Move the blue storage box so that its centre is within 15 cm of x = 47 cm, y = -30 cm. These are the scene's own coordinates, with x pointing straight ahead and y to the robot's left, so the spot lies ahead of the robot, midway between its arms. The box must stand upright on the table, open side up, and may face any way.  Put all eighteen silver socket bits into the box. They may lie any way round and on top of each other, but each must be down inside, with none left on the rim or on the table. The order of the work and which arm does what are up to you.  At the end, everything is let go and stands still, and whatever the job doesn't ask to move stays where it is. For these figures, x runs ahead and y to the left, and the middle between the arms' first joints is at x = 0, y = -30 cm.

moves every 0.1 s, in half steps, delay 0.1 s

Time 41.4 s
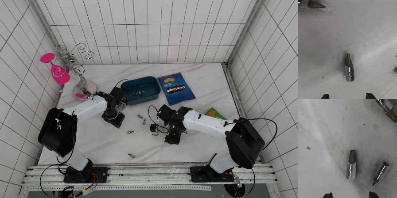C556 R527716332491600498527504596035 L455717357505600507585500447035

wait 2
R500516500501502503500 L498516499503500499500
R498532499504502505500 L500532496505498498500
R498544499505504507500 L500546496508498497500
R494544503507504508500 L501550494508498497500
R488534510509504509500 L503540504511498497500
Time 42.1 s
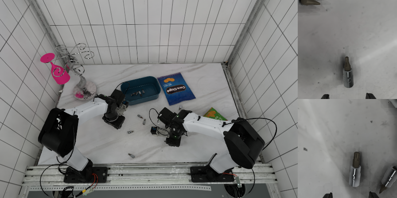C556 R529722330491600498526505596035 L455722356505600508585500448035

R485528512510506512500 L504532509512498495500
R487522511509506509500 L503526508510498494500
R491518509507506508500 L500524504509500496500
R491510509505504507495 L499518502506500497496
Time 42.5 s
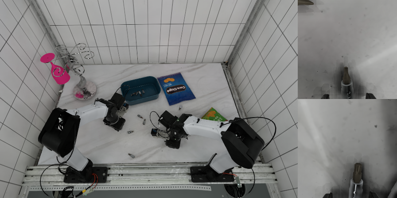C556 R527726331487599501527502596035 L455726357507599513585501448035

R495508506504504505495 L499516502
R495506506504504505467 L499510502503500499467
R495504504503504504470 L499508502503500499469
R497504501501504503487 L496508498500500500487
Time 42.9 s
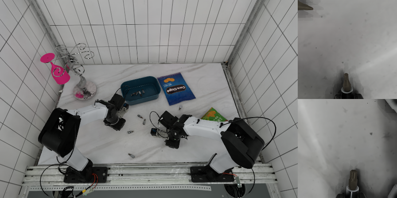C556 R527726332485599503527501596010 L456726358508599515585501448011

R499504502501504503491 L497508496500500500491
R499504502501504503491 L496508495500500500491
R498504504501504503491 L496508495500500500491
R499504502 L496508495
R499504502 L496508495
R499504502 L496508495
R499504502 L496508495
R499504502 L496508495
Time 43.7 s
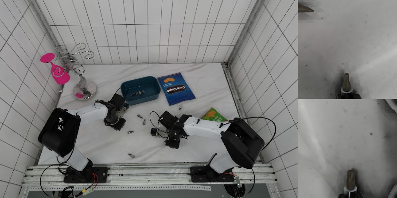C556 R527726332485599503527501596010 L456726358508598515585501448011

R499504502 L496508495
R497504501 L497508494
R497504501 L497508494
R497504501 L497506494
R495480509503504504491 L497508494
R493456514505508507491 L497508494
R489430535506516505491 L497508494
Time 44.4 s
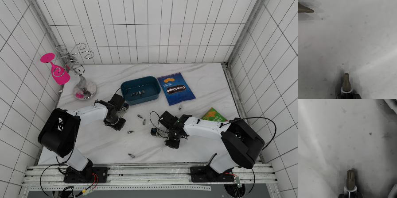C556 R527726332485599503528501596010 L456726358509598516585501448011

R481406553506524505491 L497508494
R474394584506534505491 L497506494
R473398599504540505491 L497508494
R474416610502544501491 L497508494
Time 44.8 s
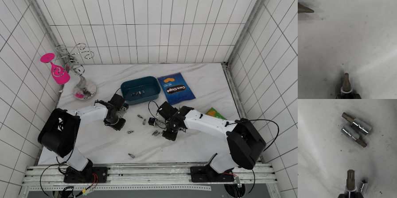C556 R520710344479597510540499592010 L456726358509598516585501448011

R473430617500544500491 L497508494
R470444622501544503491 L497506494
R467450627503544504491 L497506494
R465458631503544504491 L497506494
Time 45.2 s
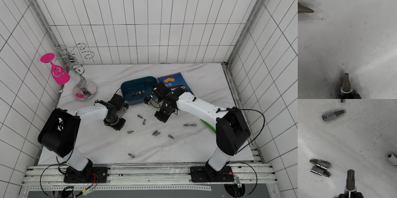C556 R512701364478596516558500582010 L456726358509598516585501448011

R463466634503546506491 L497506494
R462478636503546506491 L497508494
R462488636503546508491 L497508494
R461504638503546508491 L497506494
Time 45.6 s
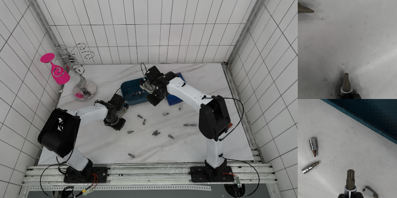C556 R502698386476595522573502568010 L456726358509598516585501448011

R462516636503546508491 L497506494
R464540628503546511491 L498506495
R465558622503546511491 L498506495
R473578599503544511491 L497508494
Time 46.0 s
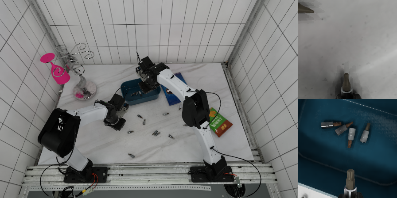C556 R492704407474592528584508553010 L456726358509598516585501448011

R475586586505542512491 L497506494
R491580556503534508491 L497506494
R493560548507526508491 L497506494
R496522541510518507515 L497508494
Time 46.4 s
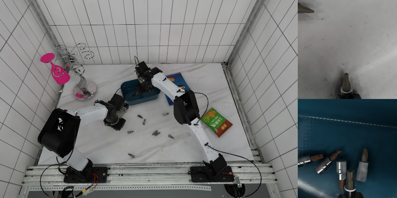C556 R489720414476593528591512539010 L456726358509598516585501448011

R500502534512512504515 L497506494
R507456526512508502524 L500482500500498500491
R511418517512504502512 L503456504504496497491
R528398485507496495506 L510422519505490496491
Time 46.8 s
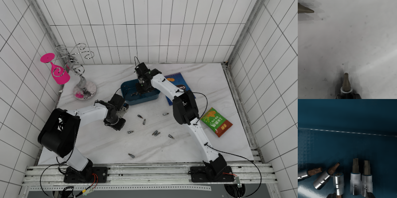C556 R488720415474592531592513537035 L456726358509598515586501448011

R547384454502488488500 L519390537509482491491
R565376415498480483500 L537372571513476489491
R575372392499476481500 L543376586511470488491
R580386375499472481500 L550396599506468489491
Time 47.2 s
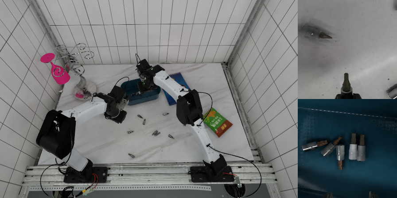C556 R495707405478594525590509543035 L461710368512596523590499456011

R579406372500470482500 L551422604501466489491
R578436365498468483500 L556446609501466489491
R576454364496466482500 L558456614502466488491
R578468365495466484500 L564474624505466487491
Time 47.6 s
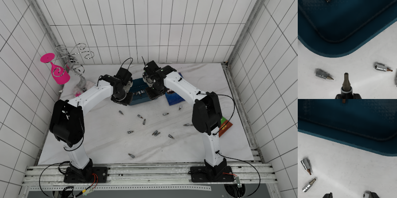C556 R507697382482597518583505555035 L471700387514595528595494470011

R577476367497466485500 L565490629507466483491
R578490365496466486500 L562526623507466483491
R574502367498466487500 L558550617507466483491
R570524372495466488500 L549578596508468484491
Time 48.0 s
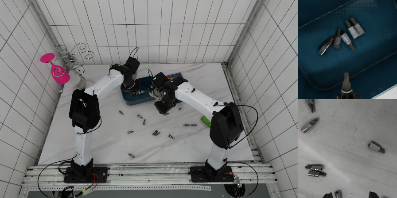C556 R520698360487599510573502568035 L481705406516593532598488485011

R566540379494466490500 L540590582509470482491
R552562405495468493500 L527574560511476483491
R538574427497470494500 L523560546512482486491
R515570467499476497500 L516530533512488490515
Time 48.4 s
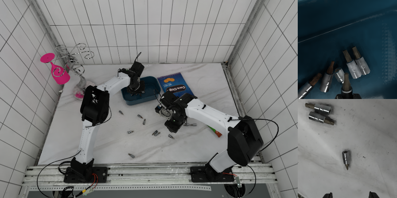C556 R531708340493600501563504578035 L485721414517592534599483497011

R501560494501484498500 L515504528511492492515
R490530515505490503500 L511450522513492493522
R490516515505494503500 L509406514514490494509
R494502511504496502500 L492388477508480502505
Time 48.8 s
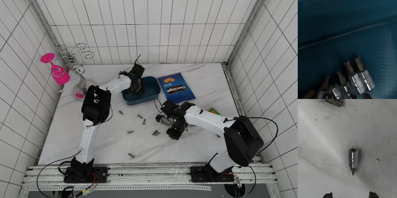C556 R531716339493600500558504582035 L486722415517591537598481500033

R500498504 L477368445503472506500
L454356410504464509500
L434368386502456513500
L413406368501450516500
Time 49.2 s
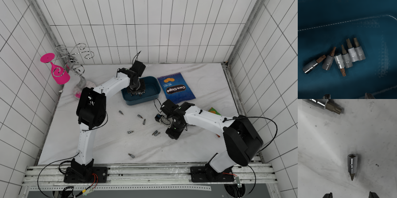C556 R531716339493600501557504582035 L482705404509592539598485513033

L406436365502448517500
L402480369505446516500
L401506378508446515500
L416552415510448515500
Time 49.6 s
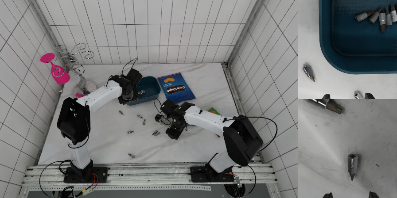C556 R531716339493600501557504582035 L468703380492593537593495535033

L434584449512450515500
L460576495517460511500
L480552521520470506500
L496518534520480501500
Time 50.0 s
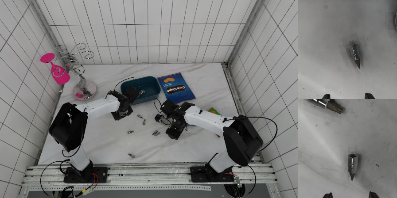C556 R531716339493600501556504583035 L459717372477591534585502552033

L500498530516488499500
L499490520511492501500
L495492513508496502500
L494492508505496503500
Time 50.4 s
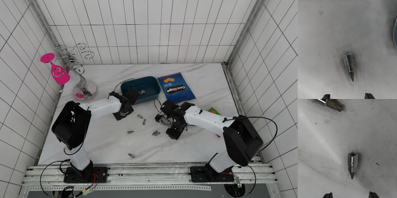C556 R531716339493600500556503583035 L461718375478590538583497556033

L494492508504498505500
L493492505504498505500
L493492505504498505500
L493492505503498504500
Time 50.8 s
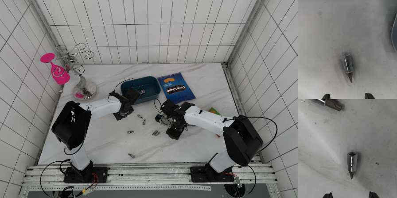C556 R531716339494600500556503583035 L461718375478589539583496556033

L493492505
L493492505
L494492503
L494492503
L495492504
L495492504
L495492504
L495492504
R495516504504504505500 L484502514510496503500
R489530508510508507500 L475514525516496499500
R488544510512510511500 L471528530520496497500
